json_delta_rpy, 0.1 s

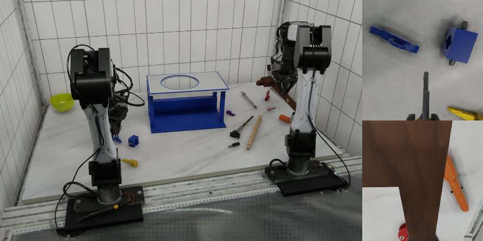R 308 -400 147, 0 0 -100, 14 -99 0, 12. L 262 269 86, 13 -9 -99, -47 -88 2, 11. Camera -759 259 685, 85 -19 -49, -22 -98 0

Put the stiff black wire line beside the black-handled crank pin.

{"right": {"grip": 0.00}, "left": {"position": {"x": -5.5, "y": -12.1, "z": 0.3}, "rotation": {"roll": 0.2, "pitch": 0.1, "yaw": -0.1}, "grip": 0.00}}
